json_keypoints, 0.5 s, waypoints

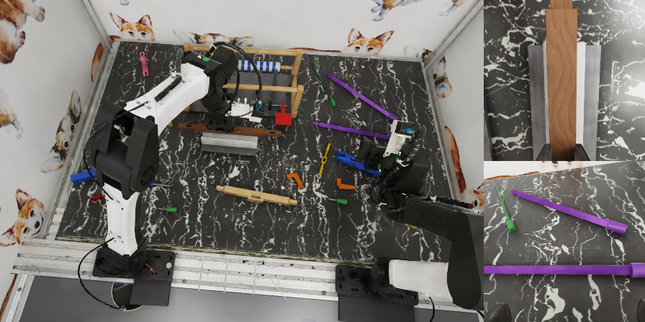R 367 -326 81, 89 -6 -45, -8 -100 -4, 91. L 378 98 89, 0 -26 -96, -100 1 0, 17. Camera -33 35 801, 40 3 -92, 8 -100 1
{"right": {"points": [260.5, -319.2, 134.8, 371.9, -270.9, 82.8, 362.8, -381.0, 78.6]}, "left": {"points": [378.6, 129.0, 204.4, 359.4, 97.7, 88.6, 396.8, 97.3, 88.6]}}

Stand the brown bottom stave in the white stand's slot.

{"right": {"points": [260.5, -319.2, 134.9, 372.0, -270.9, 82.9, 362.9, -381.0, 78.7]}, "left": {"points": [380.2, 130.7, 194.0, 370.1, 99.1, 78.2, 390.0, 98.9, 78.3]}}
